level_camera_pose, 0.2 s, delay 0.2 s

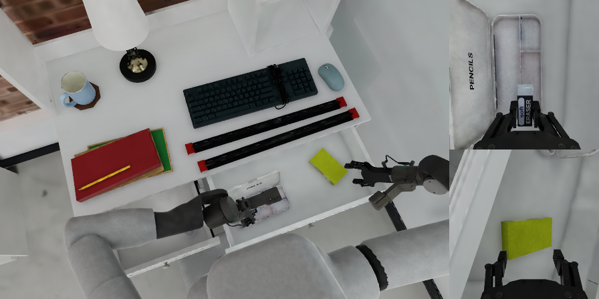R 430 1082 272, -63 74 23, -54 -63 57, 66. L 86 1090 147, 37 92 14, 35 0 -93, 21. Camera 1028, 0 95 31, 100 0 0
R608770318437574523446437557066 L521773287537592514535500407021

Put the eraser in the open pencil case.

L525776285537592513537499407005
